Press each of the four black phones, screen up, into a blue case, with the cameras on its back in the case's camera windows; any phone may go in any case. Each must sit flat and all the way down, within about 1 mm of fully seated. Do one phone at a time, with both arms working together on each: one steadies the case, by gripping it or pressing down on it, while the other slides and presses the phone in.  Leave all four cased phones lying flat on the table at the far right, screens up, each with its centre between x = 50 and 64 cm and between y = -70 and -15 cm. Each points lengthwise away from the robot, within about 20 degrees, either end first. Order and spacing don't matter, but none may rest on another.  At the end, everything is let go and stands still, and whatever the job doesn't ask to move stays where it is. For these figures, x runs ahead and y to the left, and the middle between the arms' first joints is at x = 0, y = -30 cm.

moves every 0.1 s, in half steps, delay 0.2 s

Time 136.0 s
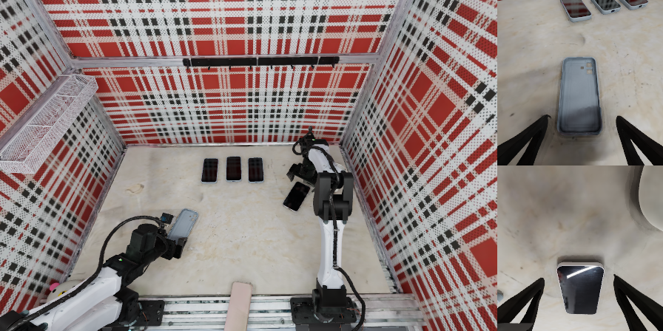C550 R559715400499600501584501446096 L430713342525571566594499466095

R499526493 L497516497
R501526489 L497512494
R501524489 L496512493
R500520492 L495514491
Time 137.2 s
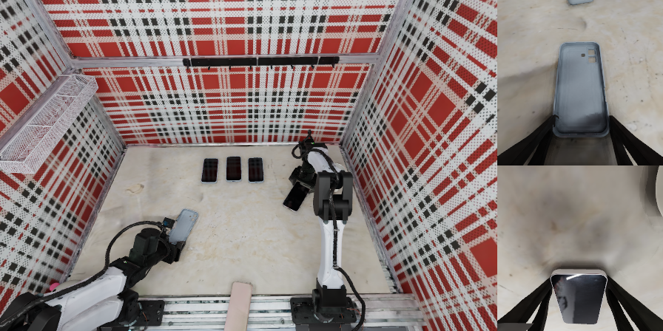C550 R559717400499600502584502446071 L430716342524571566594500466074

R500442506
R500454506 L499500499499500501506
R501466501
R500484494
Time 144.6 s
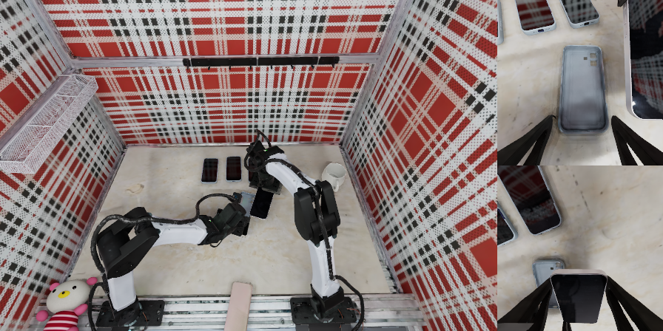C550 R517698386507598518595499468071 L489714362526573563594496466082

R499490499 L485500498506498503500
R499492499 L483502496503498506500
L480506493501498507500
L479508492500498508500
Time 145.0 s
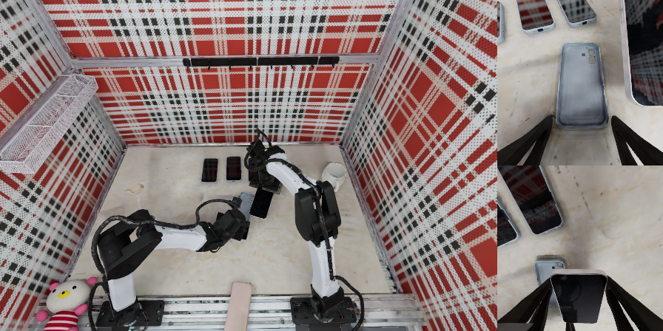C550 R517697386506598520595501468071 L489714361527570566594496465082

R501506499 L481508491498498507500
R501506499 L485506492
R501504499 L489502494
R500504500 L493498495
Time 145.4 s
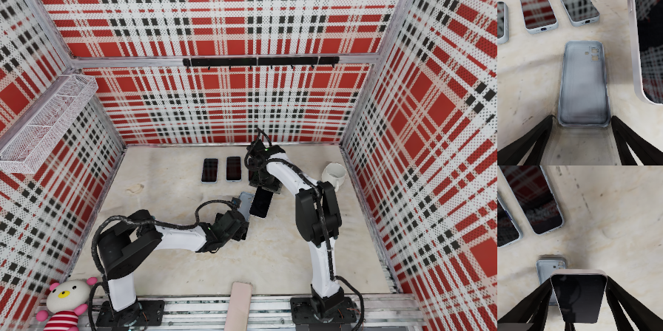C550 R517697386506598520595501468071 L487715361525571566594499466082

L496498496
hold
hold
hold
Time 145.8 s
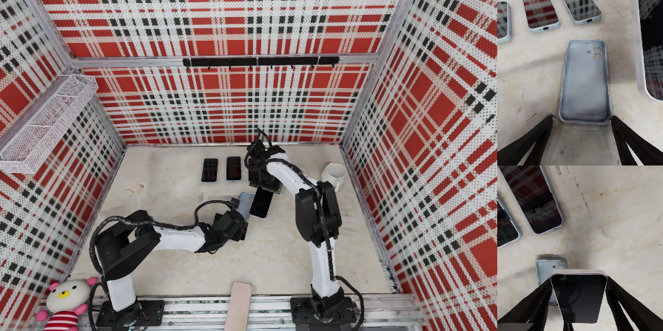C550 R517697386506598520595501468071 L486714361524571566594499466082

hold
hold
hold
L511494509503504497511
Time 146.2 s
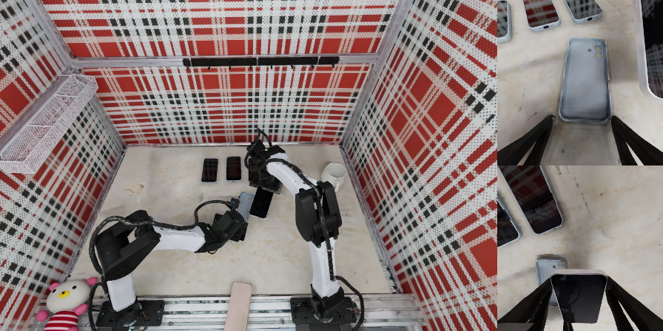C550 R517697386506598520595501468071 L486715360524571566594500466082

L520488517503508494511
L538480530506514492506
L555472542509520486500
R500500500 L538488530505512490500
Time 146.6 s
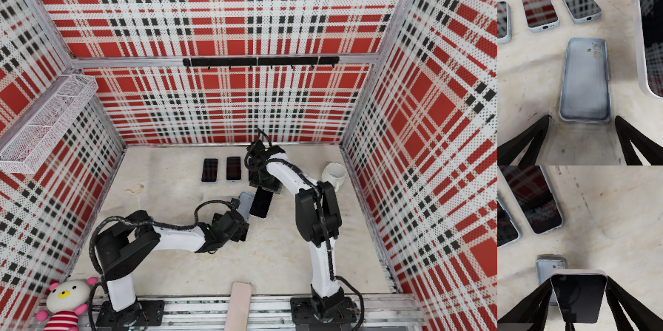C550 R517697386506598520595501468071 L487714361526571566593501463092

R500498500 L512516510499504499500
R490494507500504500490 L501530499
R478490512501506501490 L500532497494500503500
R455490525501510501490 L500532500494500503489
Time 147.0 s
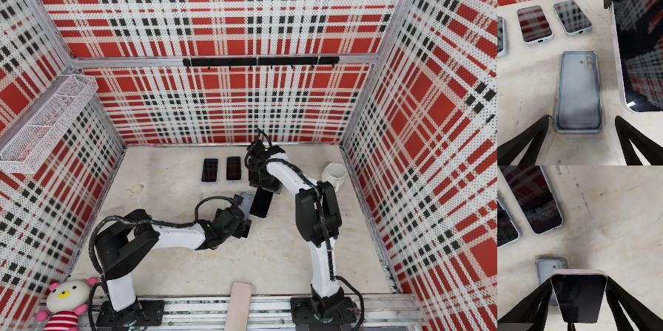C550 R517697386506598519595501468071 L489711363529569567592499461092

R431498534501510501490 L499532499494500503489
R417522530499508499490 L500530500494500503485
R417542522496508496490 L500530500494500503491
R442550507493506493490 L500524500496500501492
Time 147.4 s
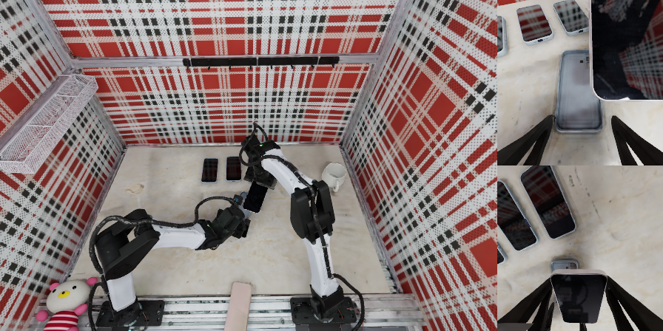C550 R506695392503597522593505464071 L489713363528569566592500461076

R463550501495504494490 L503516497
R489532497496504493490 L503514497
R500516500499502493490 L503516497
R503512503500502494490 L502514496
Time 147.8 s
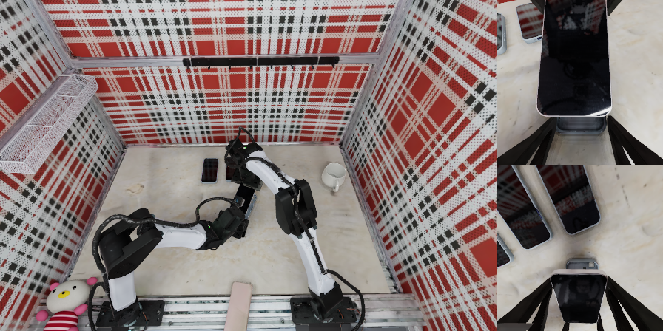C550 R499700392504598520593504464071 L489713363528569567592500462071

R501512501499502493490 L502514496
R501512501499502493490 L500514494493502501500
R501512501 L500514494494502503500
R501510501 L500514494494502503500
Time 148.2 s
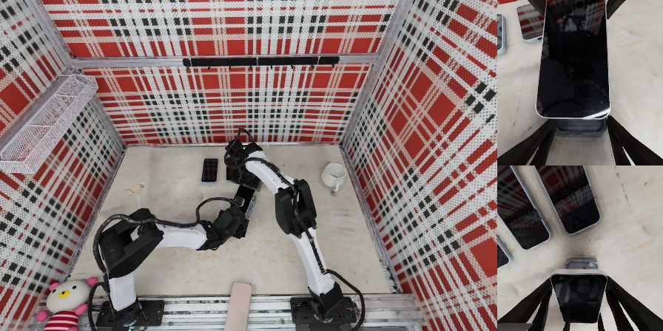C550 R499701393505598519593502463071 L489713364528569567592500462071

R500506500 L500514494493502501500
L500514494493502501500
L500514494493502501500
L500514494493502501500
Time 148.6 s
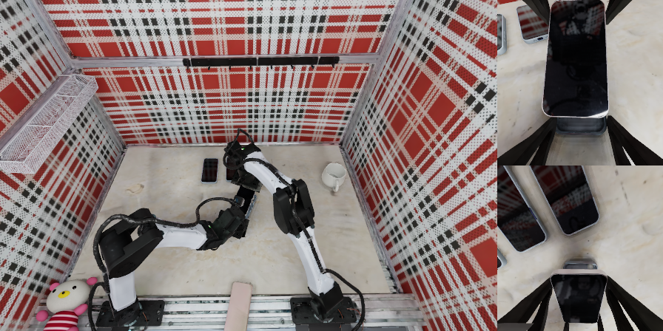C550 R499702392507598519593500463071 L489713364528569567592500462071

L500514494493502501500
L500514494493502501500
L500514494493502501500
L501512501497500500521
L500512508499498499521
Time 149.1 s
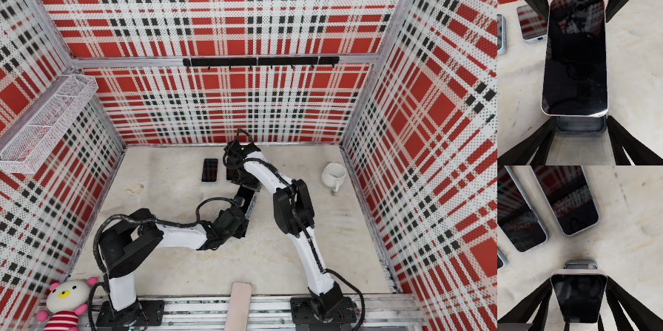C550 R499702393507598519593500462071 L489713364528569567592500462071

L496518504496498501511
L490522495491500505500
L490522492491500505500
L490520492491500505500
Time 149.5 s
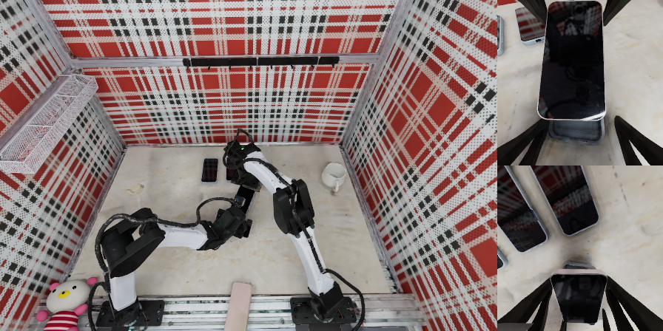C550 R499702393507598519593500462071 L490713364529567568592499462091

L490520492491500505500
L490520492491500505500
L490520492491500505500
L490520492493500507500
L489520494493500507500
L489520494493500507500
L490520492493500507500
L490520492493500507500
R511488503499496501490 L499500499497500503500
R522474507499494501490 L508480503501500499500
R555464507504494504490 L511464503
R585458507508494506490 L513448505500502497500
R616462478506500503490 L497454497497514500505
R624452460506504503490 L481462488497528503505
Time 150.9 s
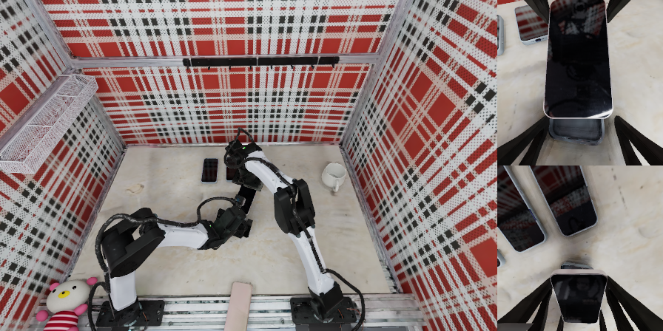C550 R505703392509598517593498465071 L491713364528569566592500461091

R575448472511500506490 L480458493500524500500
R530456491512498508490 L489456497506518497500
R498468510512494508490 L506456500509512495500
R494480508508496506490 L508458500509508495500
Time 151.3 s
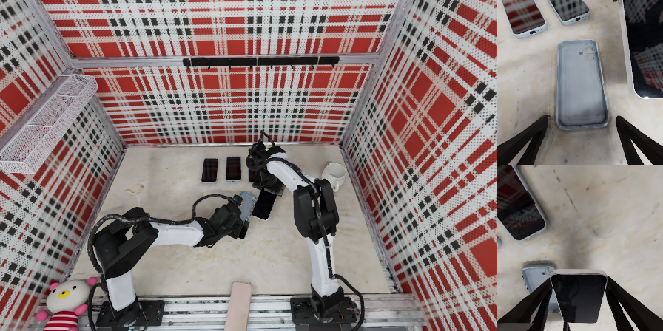C550 R521699386510598515592497461071 L487714363532574559589499454095

R496482501505496506490 L506456503510504493500
R497482500505496506490 L504454504510502493500
R497482500505498506490 L504458504509502495500
R499482499504498504490 L504470507507500496500
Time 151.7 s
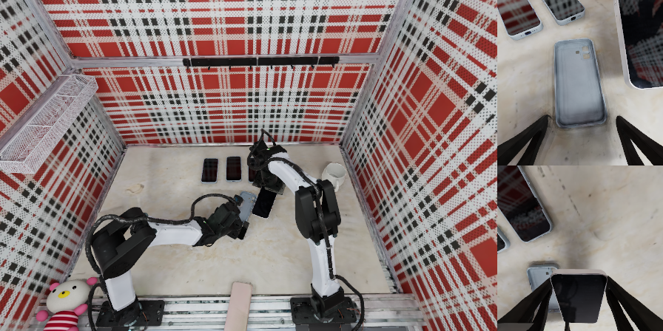C550 R521699387509598517593499462071 L488711362534573559587499451095

R499482501 L501488504
R501490501
hold
hold
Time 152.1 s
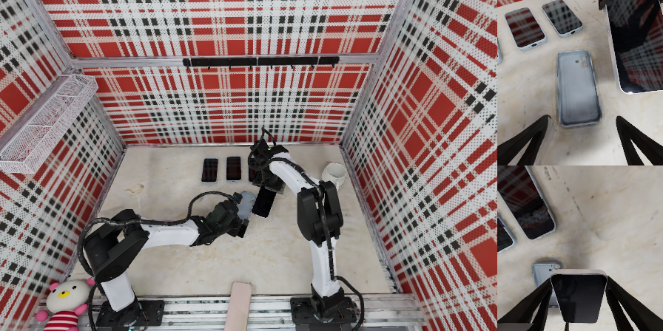C550 R520697387507598519593501463071 L488709362536571560587499450095

hold
L501506510503488497500
L503512519504476496500
L506528516503474494500
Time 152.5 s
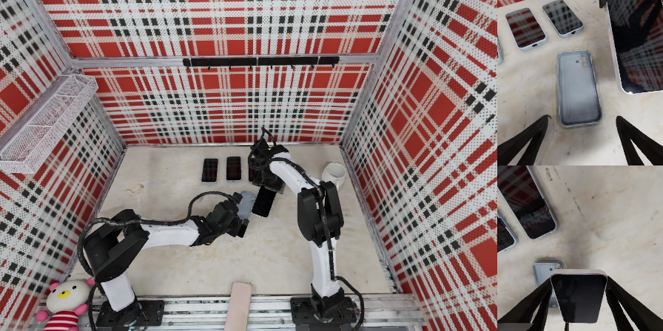C550 R520697387506598519593501463071 L488709363535571561587500451095

L511544509502476496500
L513546505500486497500
L513538505500492497500
L511524506
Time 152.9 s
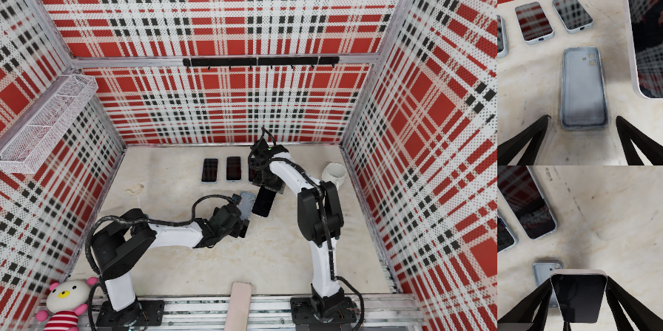C550 R520697387506598519593501463071 L487714363528571565591501460095

L508518503499496499500
L506516503
L507516502
L506516500
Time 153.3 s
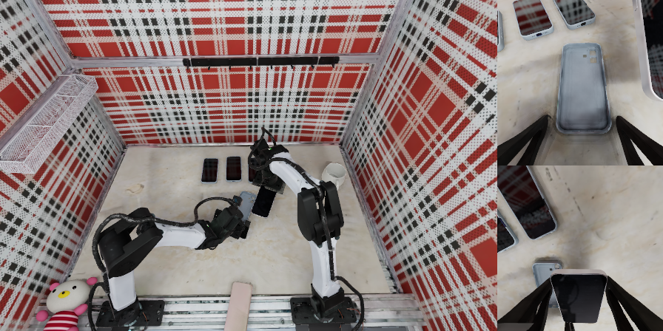C550 R520697387506598519593501463071 L488715364528570565592500460095

L506516500
L506512500497498500484
L504508502497500500484
L504502499497502500481
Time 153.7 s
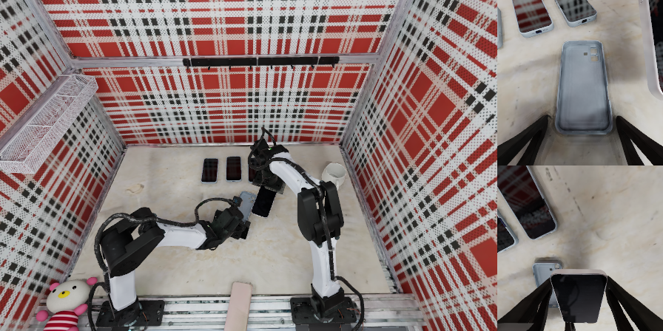C550 R520697387506598519593501463071 L488716364527570566592500462084

L503496497497502500490
L502496496497502500494
L502496496
L502496496
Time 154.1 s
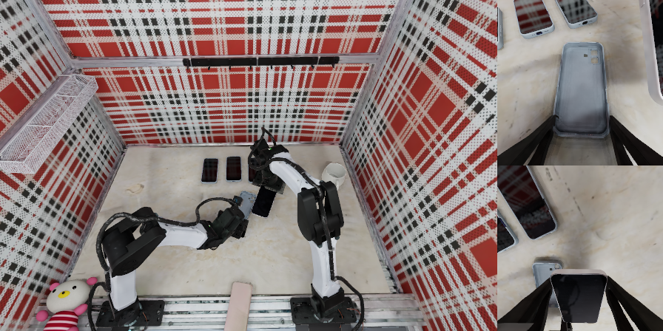C550 R520697387506598519593501463071 L488716364527570566593500462074

L502496496
L502496496497502500506
L502496496
L502496496
L502496496
L500498497
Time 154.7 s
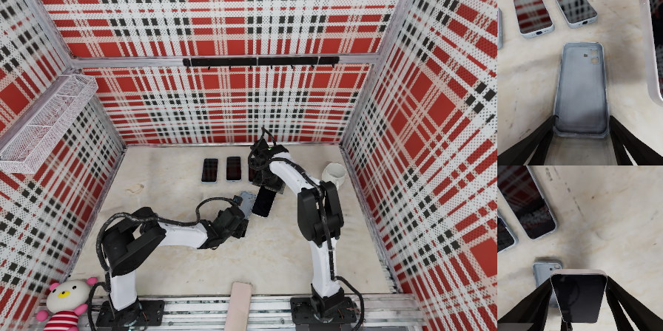C550 R520697387506598519593501463071 L488716364527570566593500462074

L500498497
L500498497
hold
hold
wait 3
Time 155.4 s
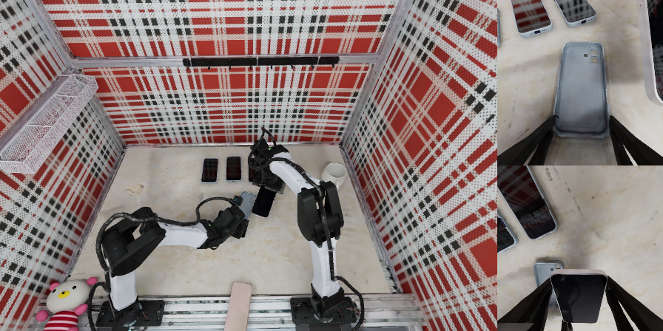C550 R520697387506598519593501463071 L489716364528571565592499461074

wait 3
R481488506503502500490
R461476511503506500490
R435476524504506502490
R412484534507506502490
R408512521499504499490
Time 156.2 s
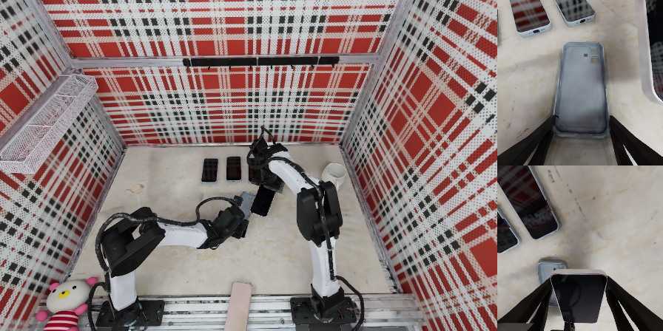C550 R514693390505597522593504463071 L489716364528571564592499461074

R416534509493504495490
R445552502492502494490
R469558501492500494490
R491538502496502496490
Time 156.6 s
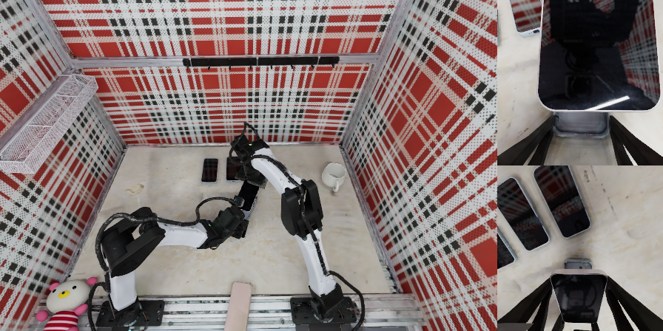C550 R501697393504598521593504464071 L489716363528571564592499461074

R498518507
R500504508
R498502510
R500502508
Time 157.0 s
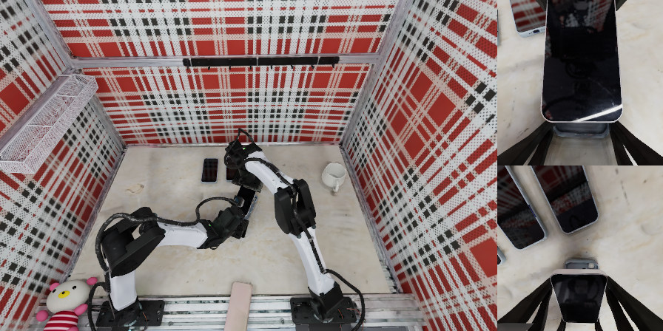C550 R500702392506598518593501464071 L489716363528571564592499461074

R500502508
R500502508
R500502506
R500502506
R498500504
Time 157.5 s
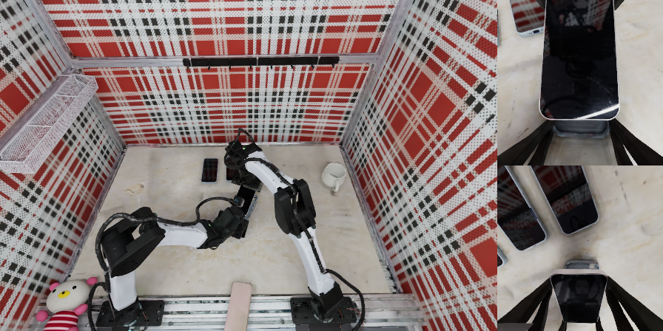C550 R500702392506598519593501463071 L489716363528571564592499461074

hold
hold
hold
hold
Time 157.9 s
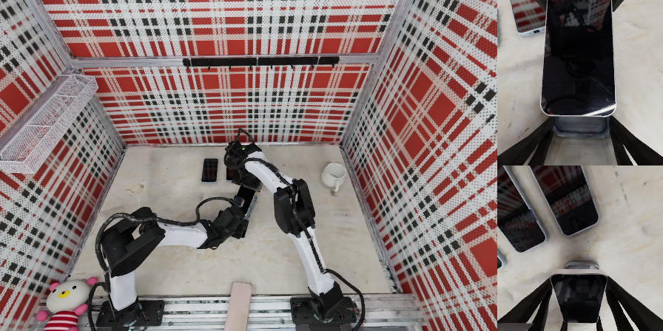C550 R500702393506598519593501463071 L489716364527571565592500461074

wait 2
R499508487
R497516476500502500490
R496532466
R492530461500504503490
R485510478507502507490
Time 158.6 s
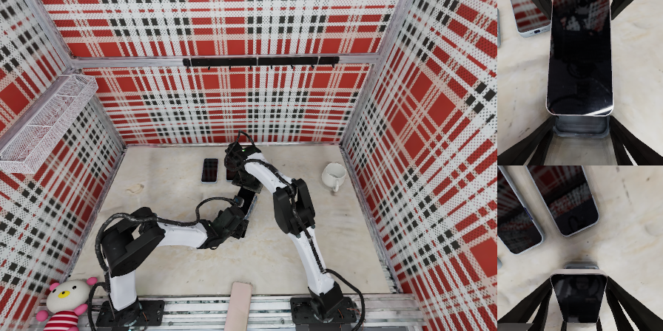C550 R500709390509598516592498462071 L489716363527571565592500461074

R489504485507500507490 L503498500
R493496490504500504490
R493496490
R493496490
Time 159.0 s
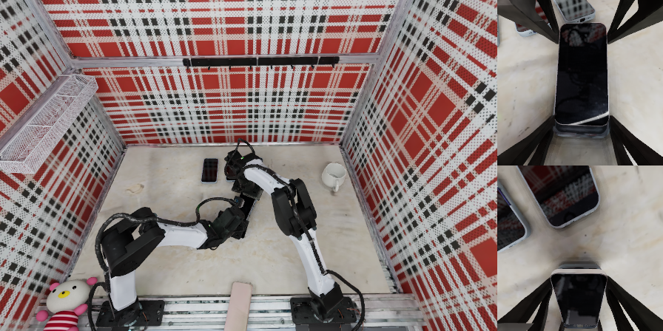C550 R500711389507598518592500461071 L489716363527571564592500461074

R493498490
R493498490
R493498490
R492498491
R493498493
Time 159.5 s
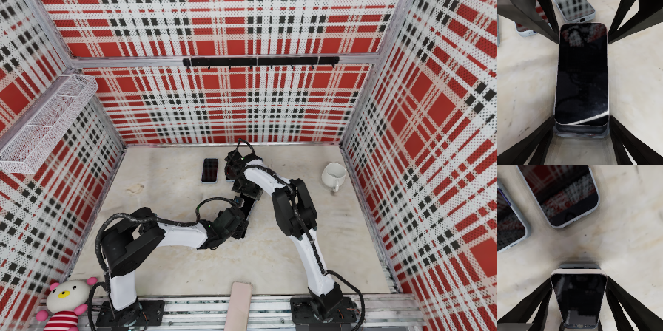C550 R500711389507598519592501460071 L489716363527571564592500461074

R492498488
R491498484
R490500480 L501498501
R488500478 L504498502
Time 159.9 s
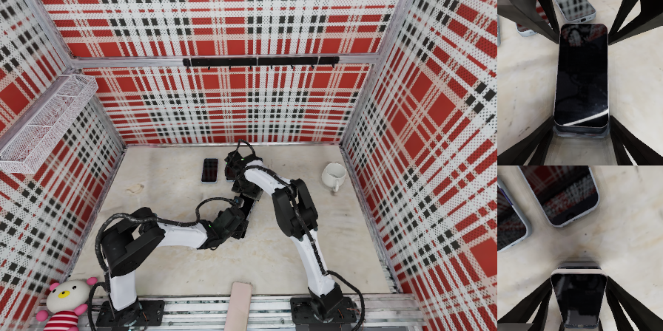C550 R499711388507598520592502460071 L488716363527571565592500461074

R490502480 L504498502
R491502481 L503498500
R495500488 L504498502
R496500490 L504498502
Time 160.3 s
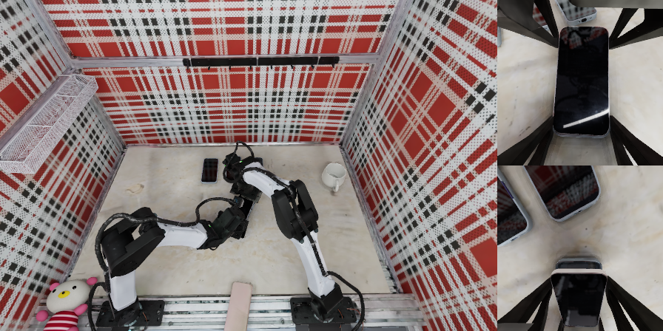C550 R498711386508598521592501460071 L488716363527571565592500462074

R496500490 L504498502
R496500490 L504498502
R496500490 L506498500
R496500490 L506498500
R498500491 L504498502
R498500491 L504498502
R498500491 L504498502
R499500493 L503498500
R497500494 L503498500
R497500494 L503498500
R497500494 L503498500
R496500496 L503498500
R496500496 L504498502
R496500496 L503498500
R496500496 L503498500
R496500496 L503498500
R499506499493498504490 L503498500
R499512501487498506490 L503498500
R500518503481498509490 L503498500
R500524506480498510490
R498528507484498506490
R506528516494500500490
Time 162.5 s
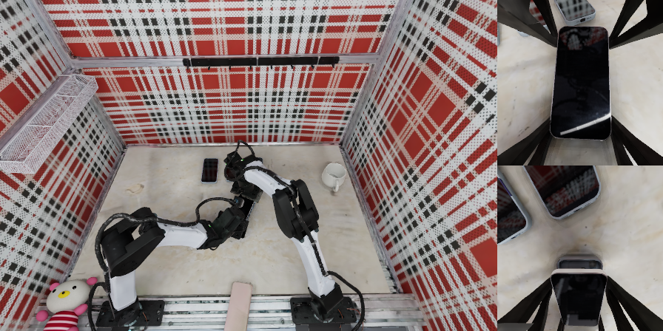C550 R497711383502599511592503461071 L489715363528571565592499461074

R511522530502502496514
R515516538507502493514 L496504498
R519516542510502493510 L496504498
R525522542510502488500 L494502500
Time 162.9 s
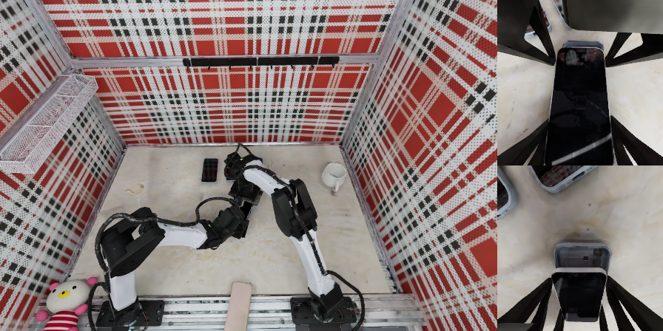C550 R495711381497600505592505462083 L489715363529571565592498461074

R525524537510502488500 L494502500
R524518532510502488500 L493502501
R523488525510500491500 L496500501
R519468518506500492500 L497500503
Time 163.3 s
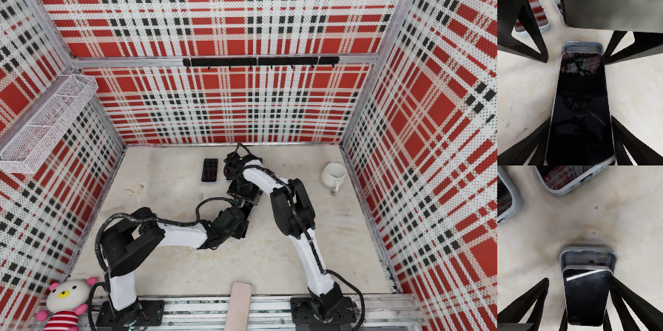C550 R495713383498600507592504461083 L489716363528571564592499460074

R510460508
R504458496497498497500 L497500503
R503472473486498499500 L497500503
R499478457477498502500 L497500503
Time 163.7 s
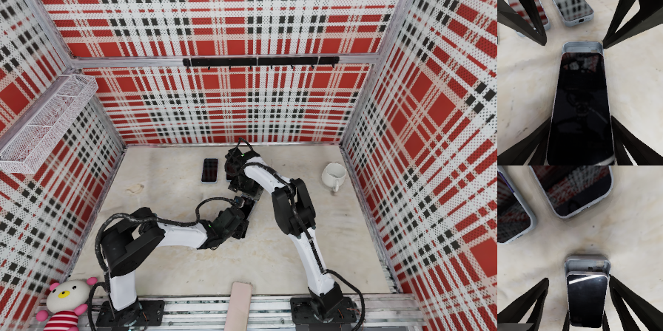C550 R496708388499599512592506461083 L489716363528571564592499460074

R493490444470498506474
R487502436467498508474
R489514440467498508464
R488520448470498509477
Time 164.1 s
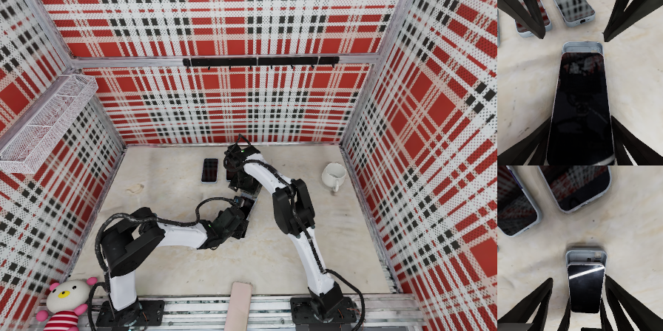C550 R495706384497600504592504461058 L489716363528571565592500461074

R491522460478500506466
R493518471486500505477
R497520479490500504475
R498528480491500502486
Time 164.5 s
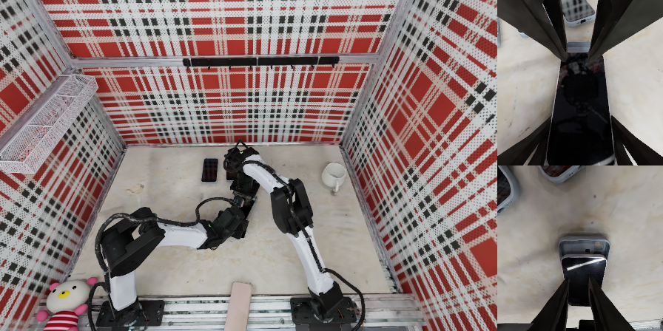C550 R494709380494600495592503461014 L489716363527571565592500461074

R499534482491500502500
R499538484493500501500
R498540486493500501500
R499542487493500501500
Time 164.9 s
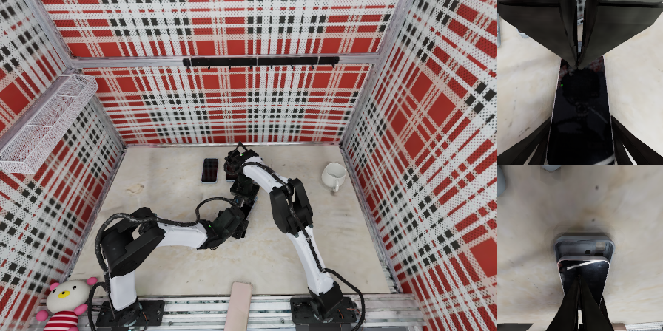C550 R494713379494600494592503461000 L489716363527571565592500461074

R501534486493500501500
R501532483492500500500
R501532483492500500500
R501532483493500498500
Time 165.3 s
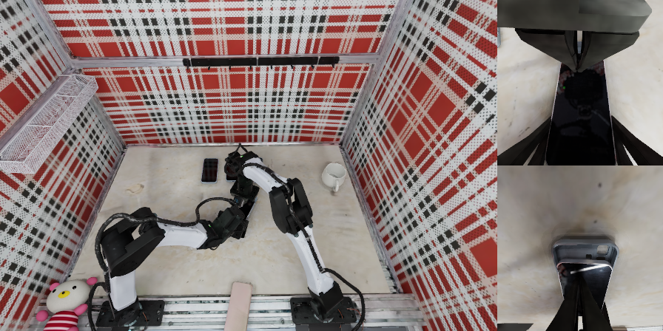C550 R494714380493600494592504461000 L489716363527571565592500461074

R501532483493500498500
R501532483493500498500
R501532483493500498500
R501532483493500498500
R521488484487498495500
R539446486483496494500
R538430498485498495514
R535424500489498497510
R516468499494498497528 L499500499500500500518
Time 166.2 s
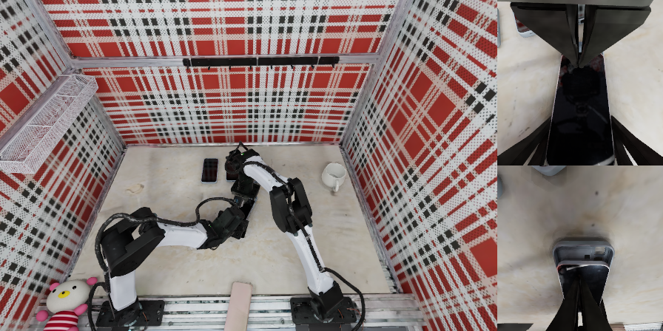C550 R496707384493600494592504461007 L489716363527571565592500461074

R497516500497498497520 L497502497499500501518
R498536507500498492533 L495504488497502503513
R503534519508498490523 L488508478493504504500
R507524523510498491533 L480504467488506508500
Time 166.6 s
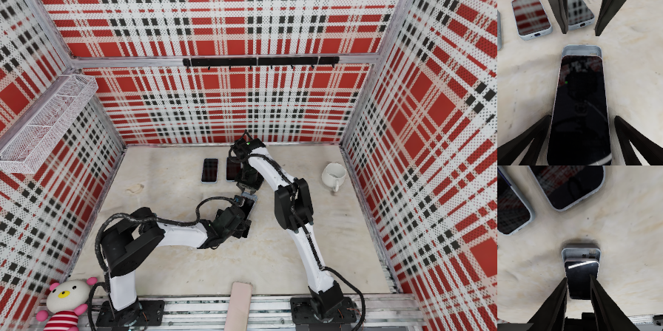C550 R498705386494600495592504460041 L489715364528570565592499461092

R507514526513498494522 L477498456485508508500
R508514512507498493533 L477496454485508508500
R506518495500498494523 L478500455485508508500
R505516487497498494512 L478518458487506509500
